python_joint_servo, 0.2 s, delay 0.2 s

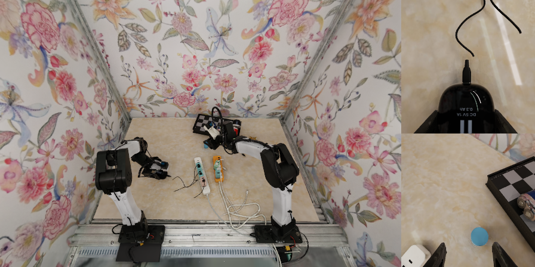R joints 28 118 80 -1 -18 -12, 468 -2 113, 52 61 -60, 75 -67 -4, 51. L joints 8 108 66 -59 28 115, 288 264 42, -11 -49 -87, -97 24 -1, 57. Camera -137 34 890, 64 1 -77, 0 -100 -1
right.servo_j([0.481, 2.059, 1.399, -0.011, -0.309, -0.213])
right.gripper.move(0.051)
left.servo_j([0.137, 1.893, 1.155, -1.033, 0.486, 2.006])
left.gripper.move(0.057)

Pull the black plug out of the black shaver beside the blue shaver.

right.servo_j([0.507, 2.127, 1.337, 0.296, -0.823, -0.374])
right.gripper.move(0.044)
left.servo_j([0.020, 2.061, 1.573, -1.195, 0.674, 1.734])
left.gripper.move(0.047)
